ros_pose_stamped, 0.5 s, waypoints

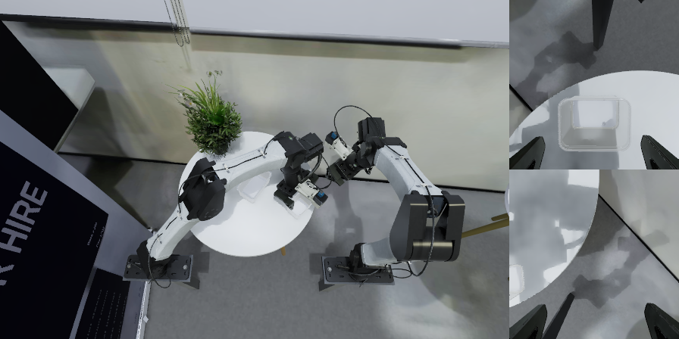R 308 -267 101, 29 26 -92, 66 -75 -1, 92. L 210 -136 78, -26 -27 -93, -70 71 0, 88. Camera -132 -14 886, 48 3 -87, 2 -100 -2
right_pose: {position: {x: 0.3080, y: -0.2675, z: 0.1008}, orientation: {x: -0.917, y: -0.347, z: -0.184, w: 0.075}}
right_gripper: {position: 0.0916}
left_pose: {position: {x: 0.2101, y: -0.1359, z: 0.0780}, orientation: {x: 0.374, y: -0.908, z: 0.074, w: 0.176}}
left_gripper: {position: 0.0877}

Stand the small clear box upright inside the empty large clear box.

right_pose: {position: {x: 0.3079, y: -0.2674, z: 0.1008}, orientation: {x: -0.917, y: -0.346, z: -0.184, w: 0.075}}
right_gripper: {position: 0.0922}
left_pose: {position: {x: 0.2017, y: -0.1384, z: 0.0677}, orientation: {x: 0.367, y: -0.908, z: 0.067, w: 0.191}}
left_gripper: {position: 0.0878}
